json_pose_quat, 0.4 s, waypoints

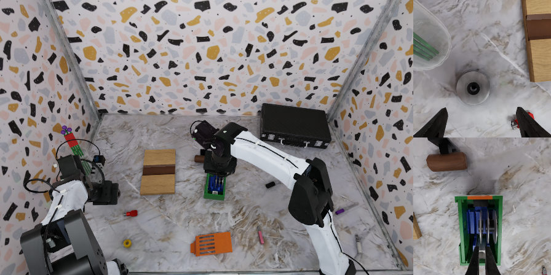R 350 16 125, 26 -1 -97, -14 -99 -3, 7. L 287 407 74, 49 -6 -87, -2 -100 6, 84. Camera -136 88 848, 66 -4 -75, -2 -100 3
{"right": {"position": [0.350, 0.016, 0.125], "rotation": [0.004, -0.989, 0.072, -0.130], "gripper": 0.007}, "left": {"position": [0.287, 0.407, 0.074], "rotation": [0.030, 0.967, -0.003, 0.251], "gripper": 0.084}}

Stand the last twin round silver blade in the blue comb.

{"left": {"position": [0.291, 0.418, 0.075], "rotation": [0.003, 0.967, 0.011, 0.256], "gripper": 0.085}}
